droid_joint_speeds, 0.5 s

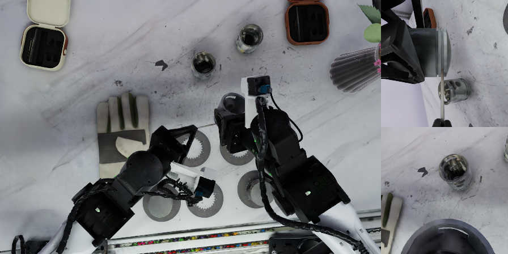R joints 32 81 61 -25 -1 25, 340 -89 173, 57 39 -72, 22 -92 -32, 58. L joints -44 81 49 1 2 77, 298 -3 181, 58 -64 -50, -52 19 -83, 2. Camera 274 12 865, 5 -2 -100, -1 -100 2

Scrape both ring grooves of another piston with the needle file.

[-0.44, 0.08, -0.19, 0.31, -1.13, -0.62, 0.82, 0.47, 0.45, 0.14, 0.28, 0.98, 0.21, 1.00]
